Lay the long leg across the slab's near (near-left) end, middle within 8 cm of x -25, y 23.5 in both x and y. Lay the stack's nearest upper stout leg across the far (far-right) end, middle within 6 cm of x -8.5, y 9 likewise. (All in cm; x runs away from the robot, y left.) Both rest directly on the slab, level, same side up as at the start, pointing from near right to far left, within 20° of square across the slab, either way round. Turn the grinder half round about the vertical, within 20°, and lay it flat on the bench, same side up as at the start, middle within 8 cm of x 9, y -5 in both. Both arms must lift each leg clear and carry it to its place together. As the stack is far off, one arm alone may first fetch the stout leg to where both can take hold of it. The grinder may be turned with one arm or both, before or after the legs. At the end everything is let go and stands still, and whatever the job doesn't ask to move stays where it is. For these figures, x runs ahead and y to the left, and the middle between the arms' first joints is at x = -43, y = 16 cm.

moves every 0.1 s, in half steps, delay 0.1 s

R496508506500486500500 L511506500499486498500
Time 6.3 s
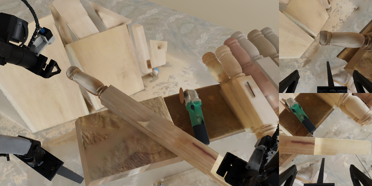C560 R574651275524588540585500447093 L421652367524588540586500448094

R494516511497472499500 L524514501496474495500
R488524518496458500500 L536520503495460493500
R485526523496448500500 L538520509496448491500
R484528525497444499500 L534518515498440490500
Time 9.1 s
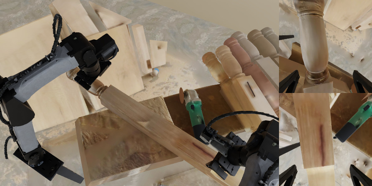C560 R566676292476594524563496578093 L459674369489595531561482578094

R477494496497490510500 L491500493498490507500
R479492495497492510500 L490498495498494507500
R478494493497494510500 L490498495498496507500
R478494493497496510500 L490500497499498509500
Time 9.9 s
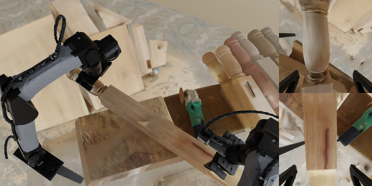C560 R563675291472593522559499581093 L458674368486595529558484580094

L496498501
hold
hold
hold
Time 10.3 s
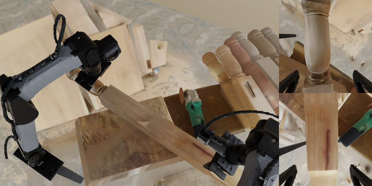C560 R563675291471593522559499581093 L457674369485594529558485580094

hold
R491520505 L486516497496500506500
R483540511498498501500 L472532494492498512500
R473562515 L467552498489498515500
R473562519 L469554503489500515500
R483548517 L478542511493500509500
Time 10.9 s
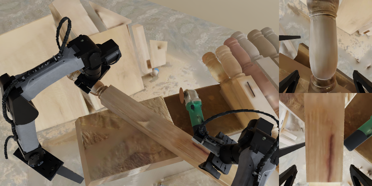C560 R558684292468593517556504583093 L454680367478595524558493581094

R490534519507504495500 L485540517494500507500
R496524517507506495500 L489542515494502507500
R494522513507504495500 L489544515494502507500
R494518511507504495500 L488540513494502507500
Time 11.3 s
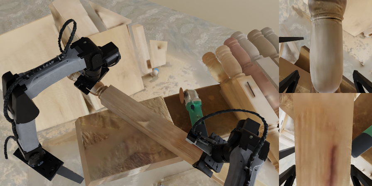C560 R557690294468593517556504582093 L452685368474594521557497582094

R496510506505504496500 L492526512
R498506505505504496500 L491522510
R497506503505504496500 L490522508497502503500
R494510502503504497500 L488526509496502506500
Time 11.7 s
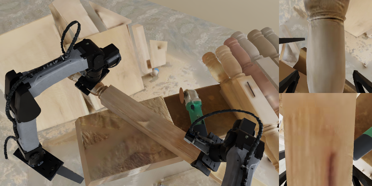C560 R556693296469593518557503582093 L451688369473594520558499582094

R493512503 L488526509496502506500
R494510502505504496500 L488528509496502506500
R496506501505502496500 L490522506
L491516505
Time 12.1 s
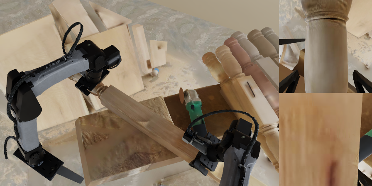C560 R555695296468593518557504582093 L451690370471594519558501582094

R500494500505502496500 L493512505
R499494498 L493510505
R497494497 L493510505
R499494496 L491510504
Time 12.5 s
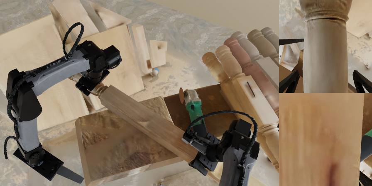C560 R555695296469593519557502582093 L451690370472594519558501581094

R499496498501502497460 L493510503496500501460
R500500500500502500460 L494508502498500501460
R502502499498502501460 L500502500500500500460
R503502501500502500460 L503500501499500498460
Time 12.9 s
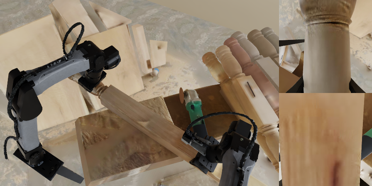C560 R555694296470593520558501582073 L449691370470594518558503581054

R503502501500502500460 L503500501501500497460
R503502501500502500460 L503500501501500497460
L503500501501500497460
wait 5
R501474502503500497490 L500472500505500496490
R499444503508500493490 L500442500508500493490
R468424512512504491490 L476422520512504491490
R436402518513508489490 L455402543515506488490
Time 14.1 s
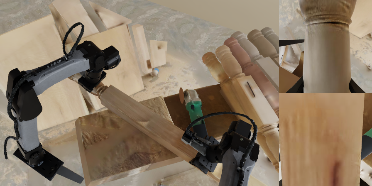C560 R555694296471594519558501581073 L449691370471594518558503581054

R411402524514510492490 L434402558513510490490
R401406526518510495490 L429406562513510490490
R404418524518508495490 L431414555513510490490
R433430520518506495490 L449424541515506490490
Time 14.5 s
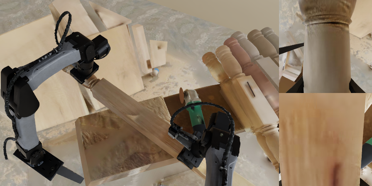C560 R539689299473595518563503577073 L439688380471594517563505577054

R436438523518506495490 L452428542515506490490
R433440526519506495490 L453430546517506489490
R423440528519506495490 L448428554517508489490
R438440524519506495490 L457428544515506490490
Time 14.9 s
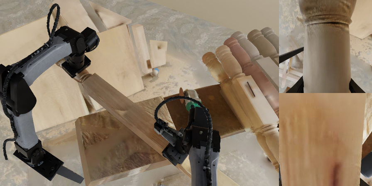C560 R527689302474595517567505574073 L430688387472594517567507574054

R438440524519506495490 L459428544515506490490
R437440526519506495490 L460430547515506490490
R427440528518508495490 L454436554515508490490
R441440525518506495490 L464442546513508490490
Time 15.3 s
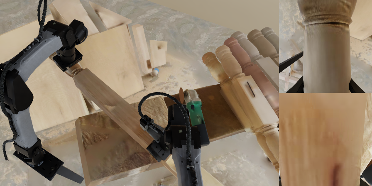C560 R515689304475595518569505572073 L421685392473595517569507572054

R441438529518506497490 L464448550512508491490
R436438535518508497490 L462450558512508493490
R426438542518508497490 L455450567514510492490
R438440539518506497490 L457448555515506494490
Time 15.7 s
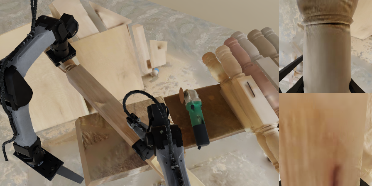C560 R504688305476595518573505568073 L415685399474595516573508568054

R436440535516504498490 L454446548515506494490
R435438532518506497490 L456446547515508494490
R424436530518508497490 L451446551515508494490
R437438526516506498490 L458446542515508494490
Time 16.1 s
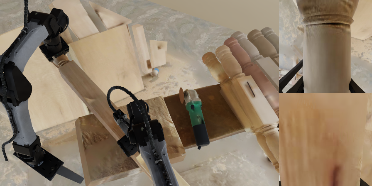C560 R492688308477596519576506565073 L407685405476596516576508565054

R437440516516506498490 L458448531513508495490
R435438504516506498490 L459446520513508495490
R423436495516508498490 L458446518515510494490
R437436499517506500490 L465444514516508496490
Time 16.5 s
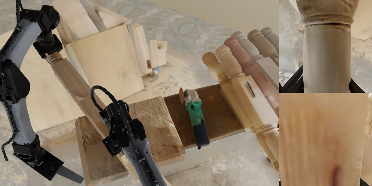C560 R480688306478596519579506561073 L400686407477596516579509561054

R440438489517504500490 L463444504516508496490
R443438479518504497490 L465444492516506496490
R433436472518506497490 L460440485518508495490
R445432479519502499490 L461428487520504497490
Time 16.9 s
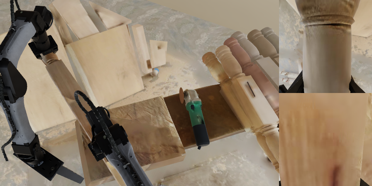C560 R469688301480596518582506556073 L395689406480597514582509556054

R452432471521506498490 L479420485523508500490
R461432461521508498490 L502420482525512499490
R461434449521514498490 L520426479523516500490
R485434450521514498490 L545428485522516500490
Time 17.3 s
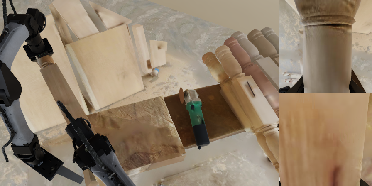C560 R460688293483597519586505551073 L392688403483597515585507552054

R515434460522514500490 L570430492522516500490
R539434468522512500490 L593434496521514498490
R540432482521506498490 L569436497521508498490
R541430489523504500490 L563436497519506499490
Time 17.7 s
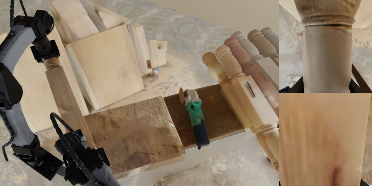C560 R462689286486597520590504542073 L405688402485597518590506543054

R540434493523504500490 L565438501520506501490
R544436492524506501490 L572440502518506502490
R548434490524508501490 L583442504518508502490
R551434493524508501490 L589444508518508502490
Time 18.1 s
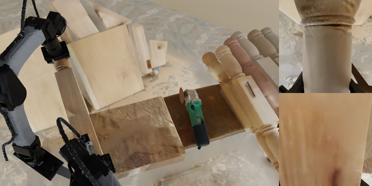C560 R467689282489597520593503538073 L416687400488597520592504538054

R550436496524508501490 L585448510516508502490
R548438496522506502490 L583454511516508502490
R549440498525506503490 L579454510517506504490
R547440499525506503490 L575454510517506504490
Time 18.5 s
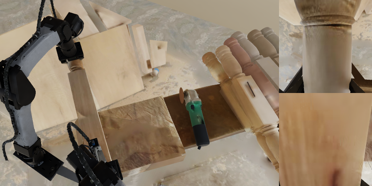C560 R473689278491597521595502531073 L432688400490597520595504531054

R540452504524504501490 L562464510517504504490
R533460509524502501490 L547472512516502502490
R525466514524500501490 L531478514517500504490
R519462521526498501490 L515470518519498504490
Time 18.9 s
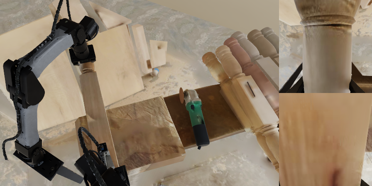C560 R478691275492597521596503526073 L443691399491597520596504527054

R513464523526496501490 L505474518519498504490
R511472524523496500490 L501478519518498502490
R511478524523496500490 L503484518518498502490
R509484522521498498490 L503486520520498501490
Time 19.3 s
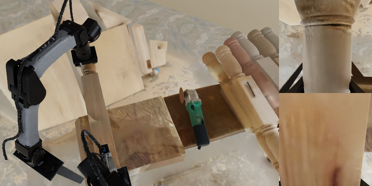C560 R479691275490597524596503528073 L443692398489597520596505527054

R508488521519498499490 L505490519518498502490
R508494521516498498490 L506496521515498501490
R508500521514498497490 L505502519515498501490
R506506521513498495490 L507508519513498501490
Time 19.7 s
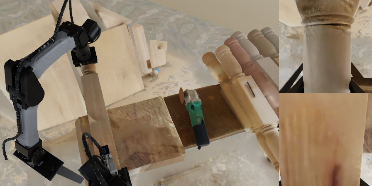C560 R479691275488596527596504528073 L442692398489597523596505527054

R507506519510498494490 L507506519513498499490
R505504519510498494490 L507506519508500499490
R507506519510498494521 L507506519508500499540
R507506519510498494521 L507506519508500499540
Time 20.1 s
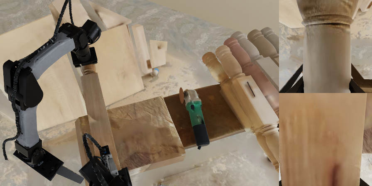C560 R479691275488595528596504528074 L442692399489596525596504527060

R505504519510498494519 L507506519508500499533
R505494519509498495500 L505498513506498500500
R502492516507498495500 L504496509
R502494512505498496500
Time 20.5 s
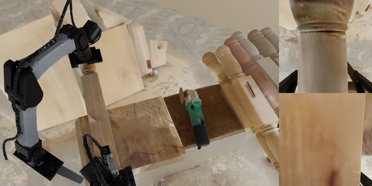C560 R480692277490595530596502527092 L443693401489595528596503527093

R498494507
R497494503 L502494499
R494494502 L502492499
R496496501 L502492499
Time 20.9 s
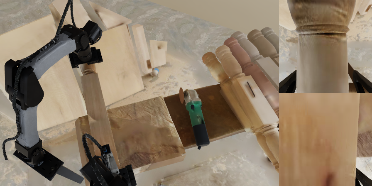C560 R480692277491594532596500528092 L443693401489595528596503528093

L501494497
L501498497
L500500496
L500500496
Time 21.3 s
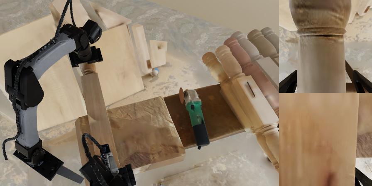C560 R480692278491594532596500528092 L443693401489595528596503528093

hold
hold
hold
R499470498 L503472490
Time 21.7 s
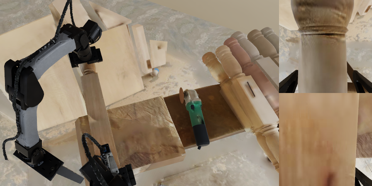C560 R480692278491594532596500528092 L443693401489595528596503528093

R499442498 L506444483503500497500
R504400499 L510404470505502496500
R513380495 L513380456505502496500
R543410505492502495500 L515386449505512496500
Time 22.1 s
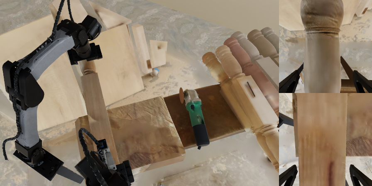C560 R477676280487592536596503528092 L445682400491595531596500528093

R570450514487502490500 L513410446504518499500
R588486517482502488500 L508442443501526502500
R583502521483498489500 L510456453501530504500
R575506527487496494500 L513460463506536500500
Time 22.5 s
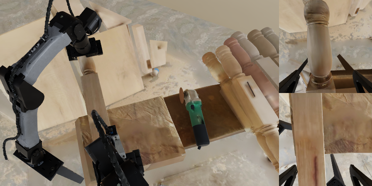C560 R489668286492594534597501522092 L448672394494594533598500520093

R570508531489494498500 L516464468507538497500
R547508521491492499500 L514474475505532496500
R544508524492492501500 L523478481506532493500
R547508527494492500500 L527482481506534493500
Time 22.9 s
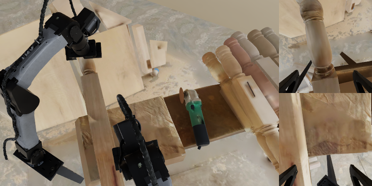C560 R501669292495595531598499520092 L449668391497594535600501506093

R559508537492494501500 L532482477506540493500
R548506529494496500500 L529478480508534493500
R545508528494494502500 L529476480509534490500
R548510529494494502500 L529476480509536490500
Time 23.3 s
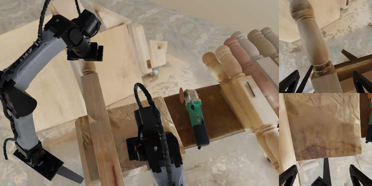C560 R511670299496596528598498518092 L452668388502593536600501492093

R559510535495496504500 L530478478507538491500
R548510529494496502500 L530478482507534491500
R545512528494494502500 L531478481507534491500
R546512531495494504500 L531478480507536491500
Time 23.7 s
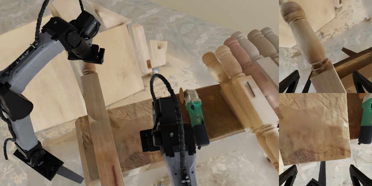C560 R521672305498596526599498516092 L454667386507593536598501479093

R559514537495498504500 L532478477509540490500
R549514526495498504500 L528478478509534490500
R544516526495498504500 L528476478509534490500
R547514527495496504500 L533474479509536490500
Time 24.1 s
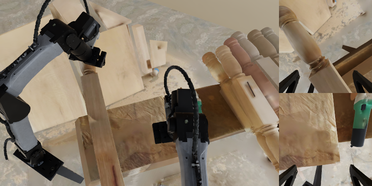C560 R532674311499597525599498514092 L457666384512592536594501466093

R557516536493498505500 L534476476509540490500
R548518524493500505500 L531478480507534491500
R547522522493498505500 L530478478507536491500
R547522522493498505500 L530476478509538490500
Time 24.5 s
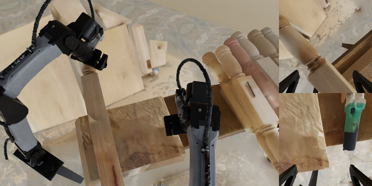C560 R542676316499597523599498512092 L459666381517592535588501453093

R558520533493500505500 L534474476509540490500
R545520523493500505500 L530474478508534488500
R543530522491500505500 L532474477508536488500
R539536523491498505500 L532474477508538488500
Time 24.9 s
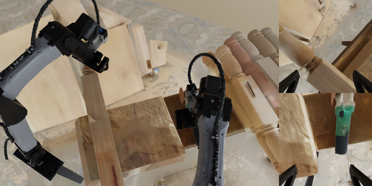C560 R552679322501598521600497510092 L462665379522591534581502442093

R548540535493498505500 L533474474508542488500
R535538525494498507500 L529476476508534488500
R535546523494500507500 L531476475508536488500
R530552527496498506500 L532474473508538488500
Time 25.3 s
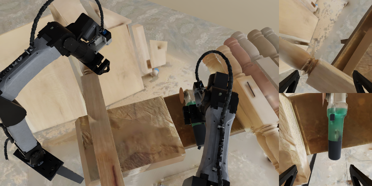C560 R560685328501598519600497509092 L464664377527591532573502431093

R532560539498498505500 L534474472508542488500
R524552534498498507500 L531474475508536488500
R524556534500498506500 L533470474508538488500
R523558538502498506500 L534468472510540487500
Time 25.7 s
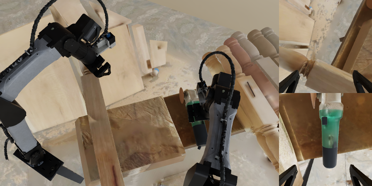C560 R566693333501599517600498509092 L467664375531591528562503422093

R523560543502498506500 L536466471509542486500
R514548531502498506500 L541462467509550486500
R504530516500498506500 L546460463511556485500
R495510504500498506500 L548458458511562485500
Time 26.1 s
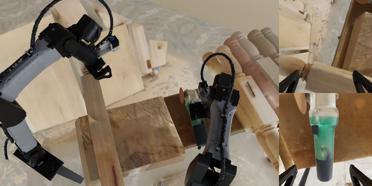C560 R570701338501598517600498509092 L470662372537589525547505412093

R492504501500498506500 L549468455508566488500
R492504501500498506500 L548472453507566491500
R491506499500498506500 L549480455505566492500
R493506498500498506500 L539492461502550493500
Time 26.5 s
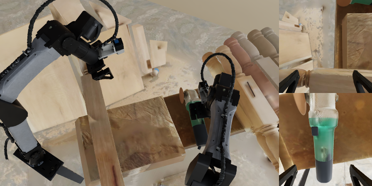C560 R569700338500598518600498510092 L476657368545587518522509403093

R495506498 L533494464502546493500
R497508497 L531492464502544493500
R499508496 L535486467502544493500
R499506496 L532488471501536491500
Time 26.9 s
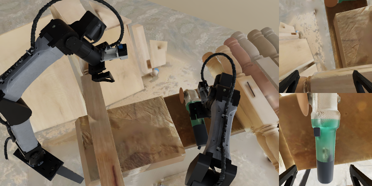C560 R569700339498598519599500510092 L479656365547587512504511401093

R499506496 L527492470499534492500
L523494470497532493500
L527490470497534493500
L530490471499534492500
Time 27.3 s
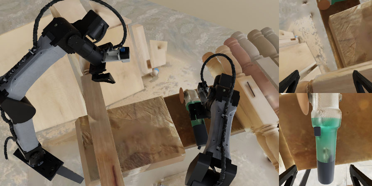C560 R568701338497598518599501510092 L481656363548587507493512401093

L525492471497528493500
L518496474495522493500
L515496479495516491500
L515494483495512491500
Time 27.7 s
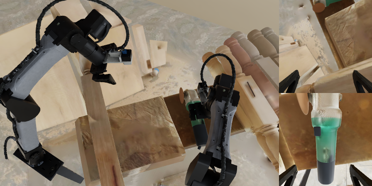C560 R568701338497598518599501510092 L482655361548587504486513402093

L515494483495510491500
L516496485495510491500
L515496488497508493500
L512496491498506494500
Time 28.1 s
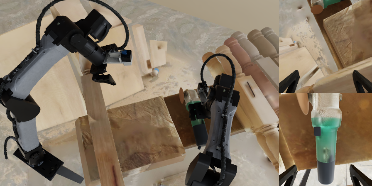C560 R568701338497598518599501510092 L483655360550586501483511402093

L509498495499504496500
L504500500
L503500503
L501502504
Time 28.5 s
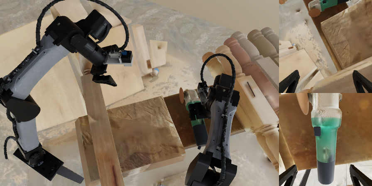C560 R568701338497598518599501510092 L484654359552586499481510402093

L500502504
L500502504
L499504503
L499504503
